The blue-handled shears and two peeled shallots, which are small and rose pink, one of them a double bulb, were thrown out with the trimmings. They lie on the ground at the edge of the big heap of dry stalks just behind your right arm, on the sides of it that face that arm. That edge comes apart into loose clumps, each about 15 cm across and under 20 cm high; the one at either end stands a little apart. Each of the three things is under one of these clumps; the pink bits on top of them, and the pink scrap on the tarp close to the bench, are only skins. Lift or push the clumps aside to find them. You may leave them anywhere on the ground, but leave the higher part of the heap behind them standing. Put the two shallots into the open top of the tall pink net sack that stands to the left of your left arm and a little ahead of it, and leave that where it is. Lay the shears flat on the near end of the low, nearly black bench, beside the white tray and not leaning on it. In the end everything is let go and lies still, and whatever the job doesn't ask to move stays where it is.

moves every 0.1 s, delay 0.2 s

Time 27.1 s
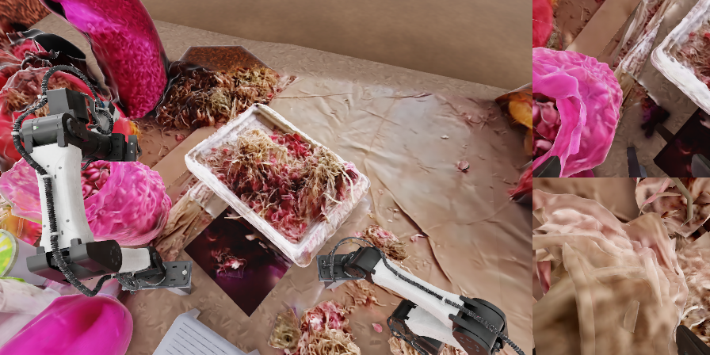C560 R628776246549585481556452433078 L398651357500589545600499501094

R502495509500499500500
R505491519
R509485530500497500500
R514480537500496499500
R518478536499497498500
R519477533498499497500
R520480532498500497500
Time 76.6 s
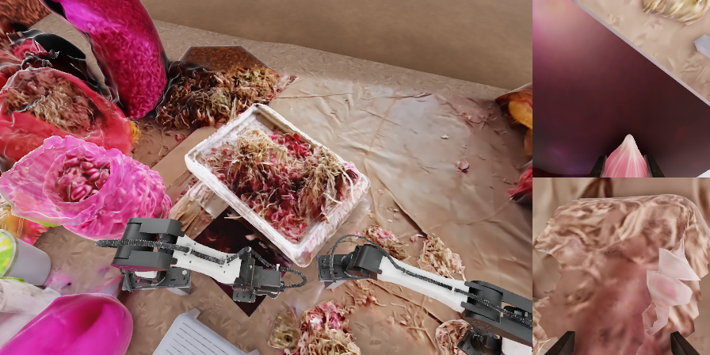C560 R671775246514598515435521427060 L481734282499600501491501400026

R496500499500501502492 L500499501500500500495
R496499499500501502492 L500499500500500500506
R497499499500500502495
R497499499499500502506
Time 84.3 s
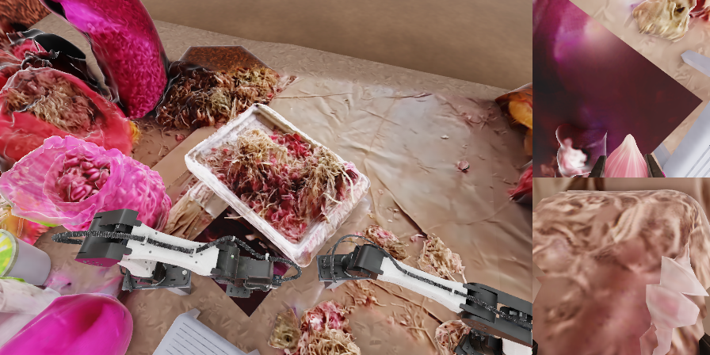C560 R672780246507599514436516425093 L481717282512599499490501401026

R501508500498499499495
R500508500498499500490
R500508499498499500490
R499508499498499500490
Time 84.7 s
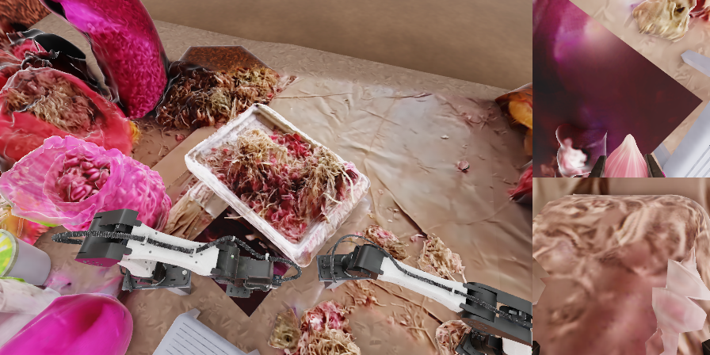C560 R673780247508599514436516425086 L481717282512599499490501401026

R498507498498500500490
R498506498498500501490
R497504498498500501490
R497503498498500501490
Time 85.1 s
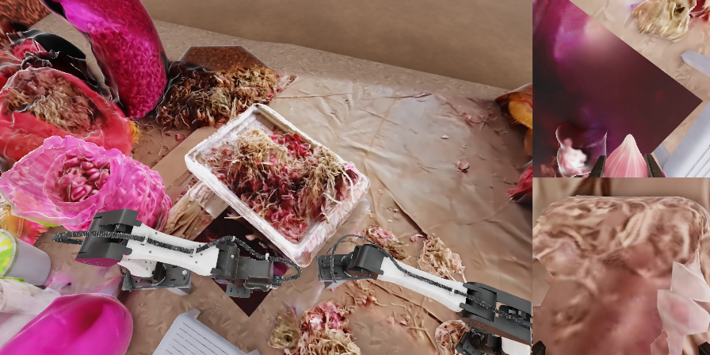C560 R673781247509599514436516425082 L481717282512599499490501401026

R497502498499500501495
R497501498499500501495
R496492498499500501495
R497483498499500501505
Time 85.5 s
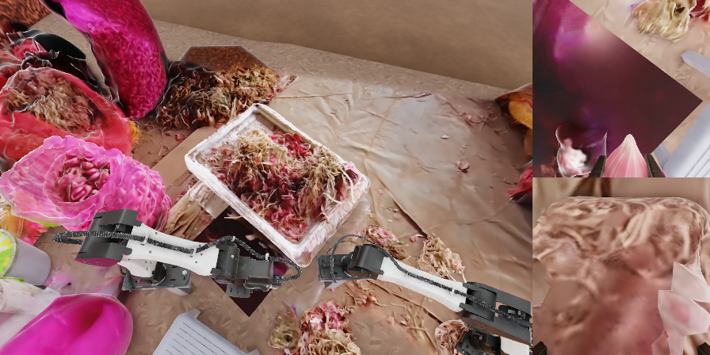C560 R673782247509599514437516424080 L481717282512599499490501401026

R496462498
R496440498
R498440497
R508445497
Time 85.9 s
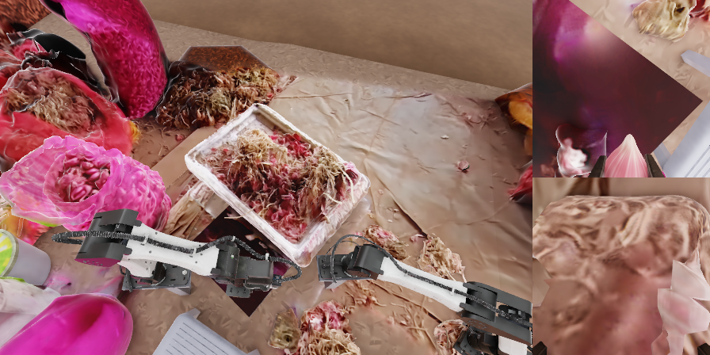C560 R671782248507599513436514424080 L481717282512599499490501401026

R517452496501500494500
R516458498502500494500
R515460500503500494500
R516460500503500494500
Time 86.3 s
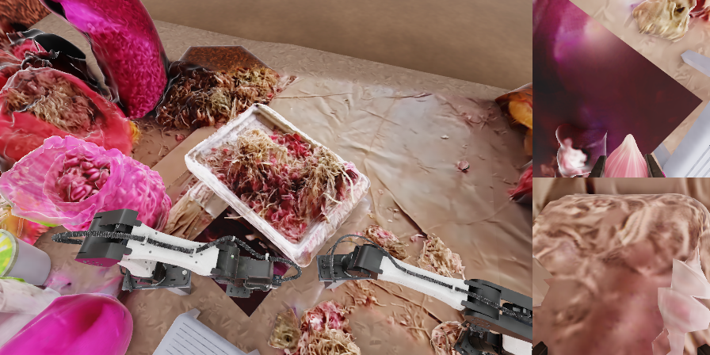C560 R668778247503599510436509424080 L481717282512599499490501401026

R517460500503500494500
R517461499503500493500
R517467498502500493500
R514477499502500494500
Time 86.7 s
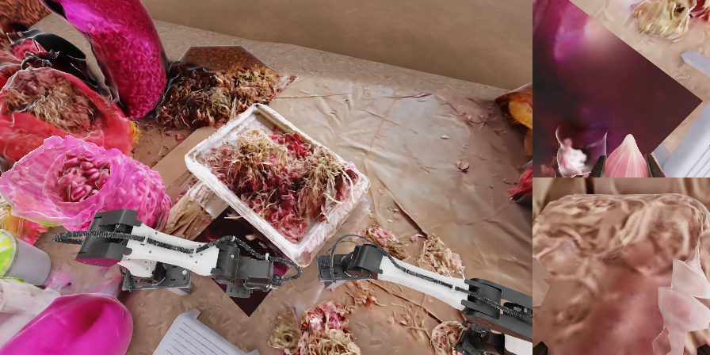C560 R668773247502599510436509424079 L481717282512599499490501401026

R508489500502500497500
R503498501
hold
R502502498
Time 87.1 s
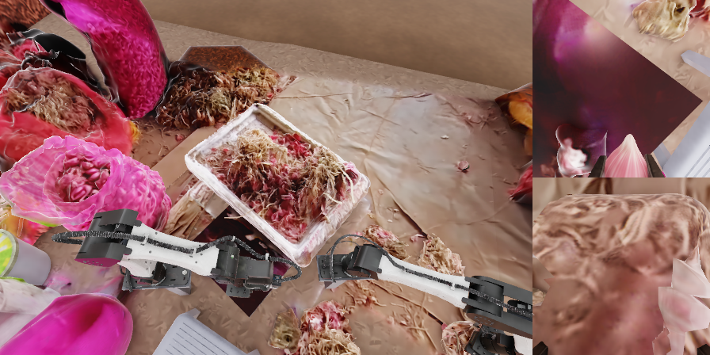C560 R671767247507599512436514424079 L481717282512599499490501401026

R503503498
R501504499
R500504499
R499505500
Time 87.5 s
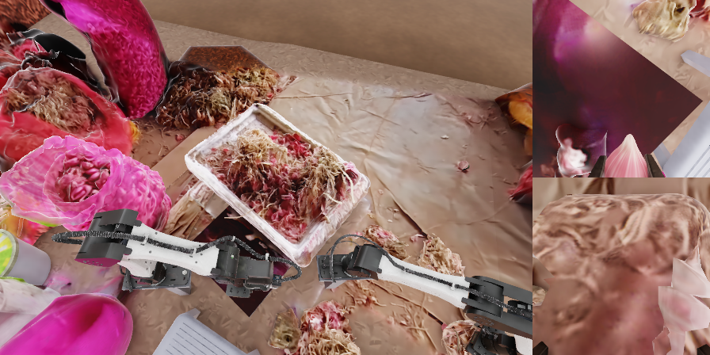C560 R672766247508599512436514424079 L481717282512599499490501401026

R499505500
R499505500
R499505500
R498505501
R498506501
R498506501
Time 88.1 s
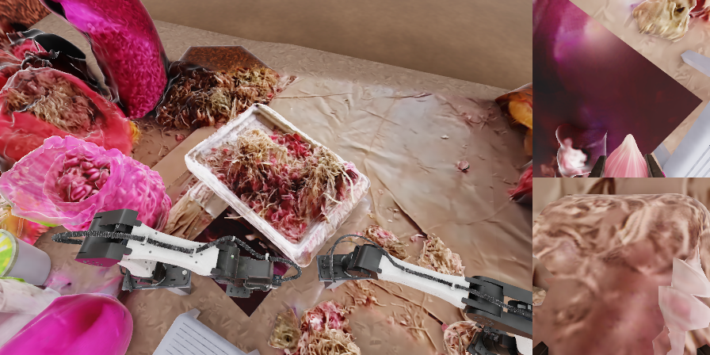C560 R673766246508599512436515424079 L481717282512599499490501401026

R498505501
R499503500
hold
hold
hold
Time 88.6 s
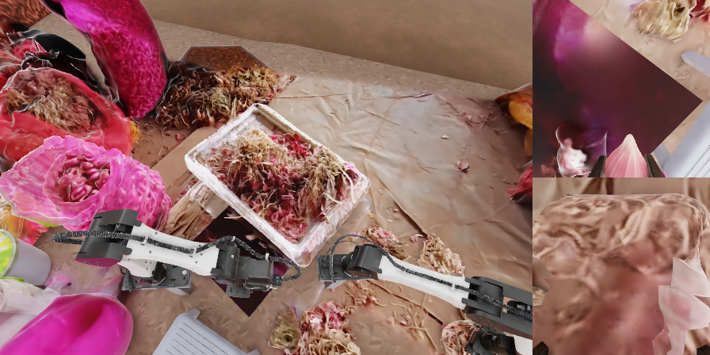C560 R672767247507599513436514424079 L481717282512599499490501401026

R491500505498498499500 L495494507501497500500
R482501510497496498500 L489488514502494499500
R473500515496495498500 L482480523502491499500
R478488513495495496500 L475477529503488500500
R493477505492494492500 L472478530503487501500
R502474501490494489500 L469480531504487503500
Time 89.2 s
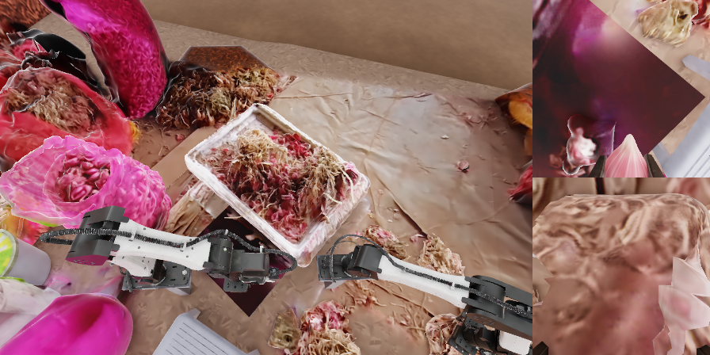C560 R660774253501599516438513423079 L480713286517599500495501400026

R500476501490494490500 L468480532505487503500
R494482505492494492505 L467480533505487504500
R495485504493494494500 L472485526505490504500
R495486506493494494500 L472485526505490504500
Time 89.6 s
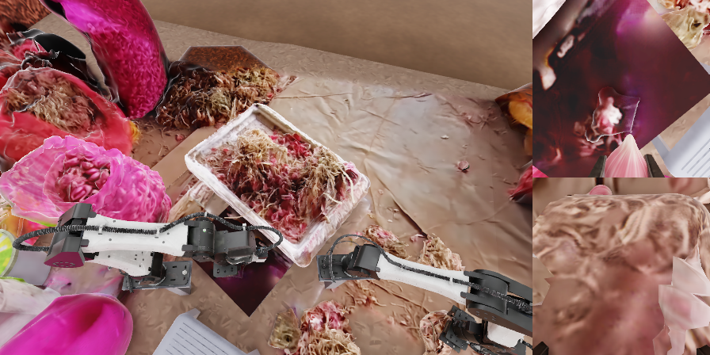C560 R655772255506599512441513420078 L473704296520598503509501400026

R494485506493494494500 L473482528505490504500
R491483508492494494500 L471477533505489503500
R496483505493495494500 L477479527505492502500
R496485505493494494500 L480475526506493501500
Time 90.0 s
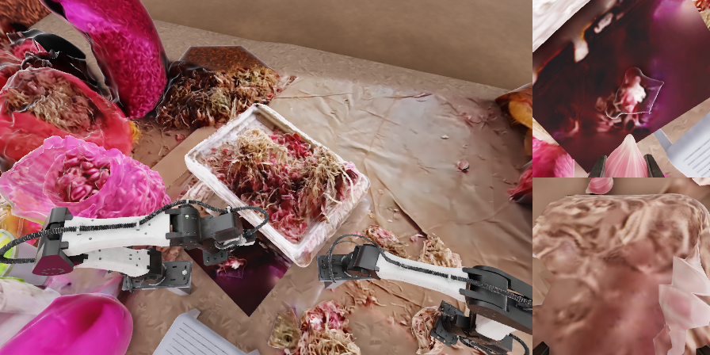C560 R647772259506599510445512417078 L464699305518598507525503403026

R495486506493494494500 L480473528506493501500
R490486508492494494500 L477469533506491500500
R493486506493495495500 L481474527506493501500
R494487505493495494500 L479474525506494501500
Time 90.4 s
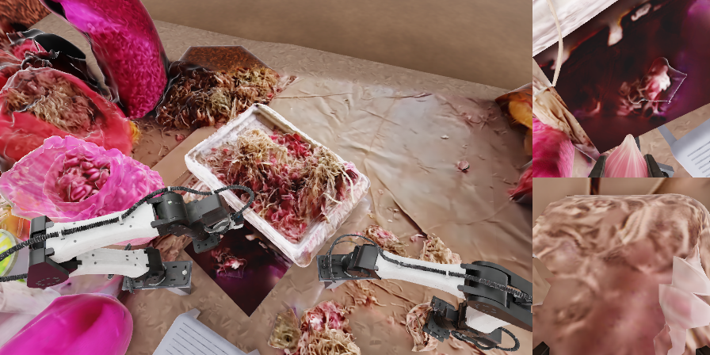C560 R641772263508599508449511415078 L457692313518598512537504407026

R494489505492494494500 L478474526505494502500
R490490507492493494500 L474470531505491501500
R493490506493494494500 L480473524505494500500
R491498507493495494500 L479475521504495500500
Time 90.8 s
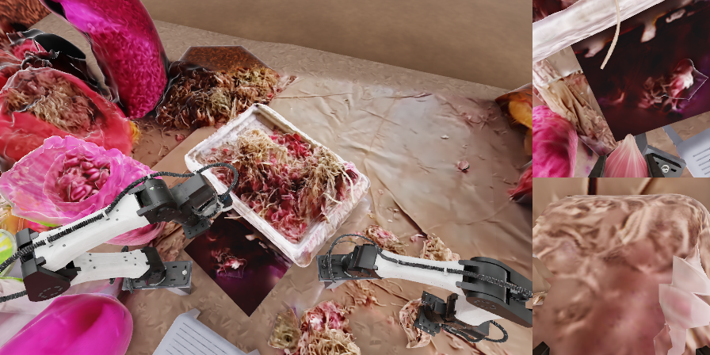C560 R635772266508599506453509412077 L450685322517597517548507413026

R489505507493495493500 L476475521504495501500
R489512507493496494500 L472471524504492500500
R490519507494497496500 L472470523504492499500
R492524505495498497500 L471471520504490499500
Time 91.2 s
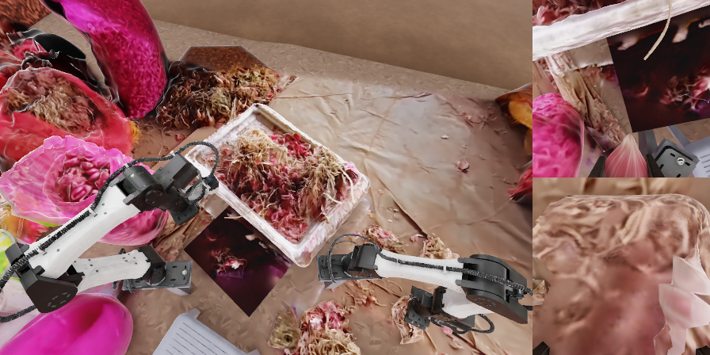C560 R630774270510599504456508410077 L443680328515596522557510418026

R492524504496498498500 L471472518505488499500
R495514502497499498500 L470473516505485499500
R499505500497499498500 L468473516506483499500
R502498499497499498517 L466473516507482499500
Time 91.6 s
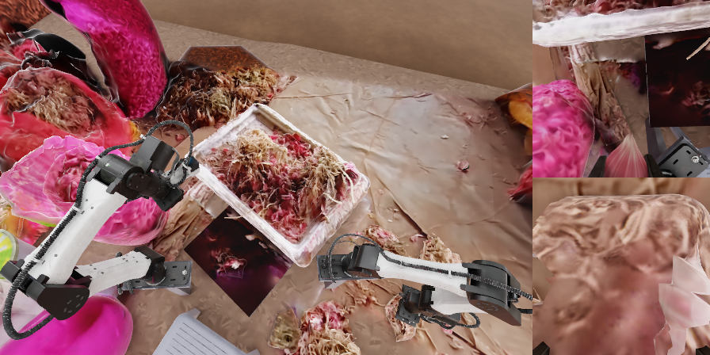C560 R626783272511599503458507410077 L431672336511595530572513432026

R501498499497499498518 L465473516507482499500
R498498500497499499511 L464474515508482499500
R496498501 L464474514508482500500
R496498502 L464475514507482500500
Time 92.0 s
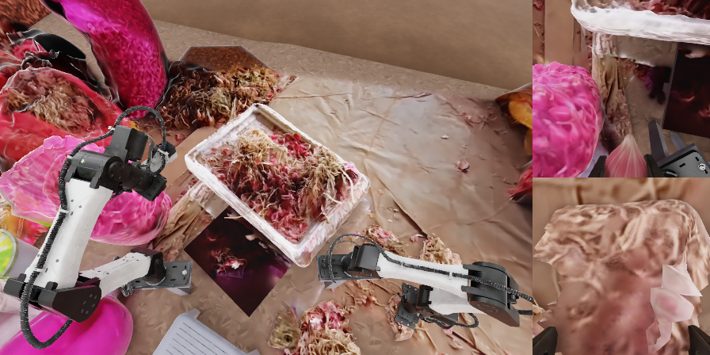C560 R628783271515599501458507410093 L418665341504593537587515453026

R495499502 L464474515508482500500
R499488501 L463476516508482500500
R502476499 L463480517507482499500
R507462497 L466484517505484499500
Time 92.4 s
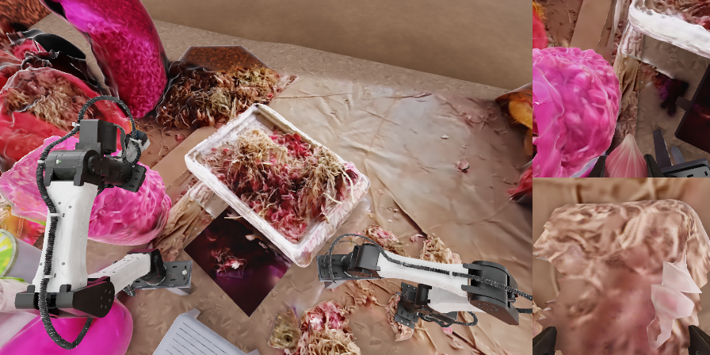C560 R626783272514599500459506409093 L405659344494589544595518476026

R512453495 L469485517505485499500
R509453497 L473486518506487499500
R510465497501492504500 L468487518505484498500
R511476497500484508500 L461488519505480497500
